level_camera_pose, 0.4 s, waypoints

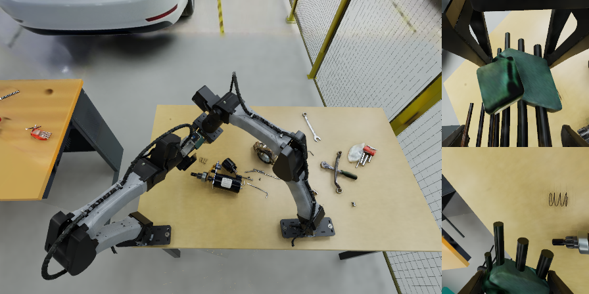R -74 763 509, -43 90 10, 72 41 -55, 54. L -125 765 459, 29 61 74, 69 40 -60, 79. Camera 957, 1 86 52, 100 -1 0
R481691377457590510572541445054 L469691365529561574569540440079

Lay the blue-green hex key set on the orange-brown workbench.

R481691377457590510572541445014 L469690365530560574570539440079
